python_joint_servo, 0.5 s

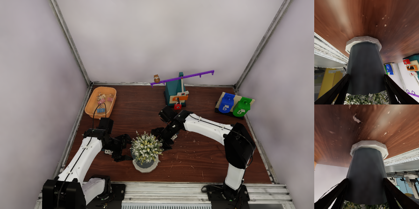R joints 47 107 80 -48 -36 110, 198 60 107, -29 57 -77, -86 -50 -5, 72. L joints -4 62 41 -59 40 -96, 167 180 114, 6 -65 -76, 100 0 9, 74. Camera -147 63 894, 62 -1 -79, 0 -100 2
right.servo_j([0.821, 1.864, 1.399, -0.832, -0.629, 1.921])
right.gripper.move(0.072)
left.servo_j([-0.077, 1.087, 0.713, -1.033, 0.691, -1.683])
left.gripper.move(0.074)

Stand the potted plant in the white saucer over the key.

right.servo_j([0.678, 1.852, 1.492, -1.076, -0.657, 1.755])
left.servo_j([0.163, 1.212, 0.908, -1.384, 0.684, -1.366])
left.gripper.move(0.073)
